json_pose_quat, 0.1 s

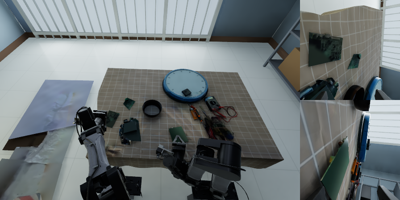R 223 -61 46, 96 -4 -26, 26 0 96, 71. L 294 354 160, 77 10 -63, 64 -8 77, 62. Camera -108 71 824, 63 4 -78, 5 -100 -1
{"right": {"position": [0.223, -0.061, 0.046], "rotation": [0.442, 0.570, 0.554, 0.416], "gripper": 0.071}, "left": {"position": [0.294, 0.354, 0.160], "rotation": [0.256, 0.647, 0.630, 0.345], "gripper": 0.062}}

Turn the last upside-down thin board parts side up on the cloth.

{"right": {"position": [0.227, -0.056, 0.039], "rotation": [0.427, 0.566, 0.569, 0.417], "gripper": 0.070}, "left": {"gripper": 0.063}}
